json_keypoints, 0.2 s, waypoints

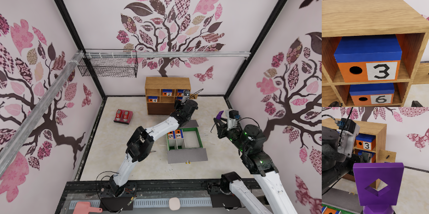R 257 -229 337, 92 31 -21, 32 -95 1, 20. L 480 -94 244, 97 -7 -24, -8 -100 -4, 72. Camera -112 77 890, 64 -2 -77, -2 -100 1
{"right": {"points": [145.6, -267.0, 362.5, 250.2, -210.4, 336.8, 263.1, -248.1, 337.1]}, "left": {"points": [364.1, -85.2, 272.8, 476.4, -139.8, 242.3, 484.1, -48.1, 245.7]}}

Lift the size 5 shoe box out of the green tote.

{"right": {"points": [145.7, -267.0, 362.4, 251.0, -212.6, 336.6, 262.4, -246.0, 336.9]}, "left": {"points": [316.8, -41.2, 293.6, 410.9, -119.8, 252.5, 441.4, -29.2, 261.4]}}
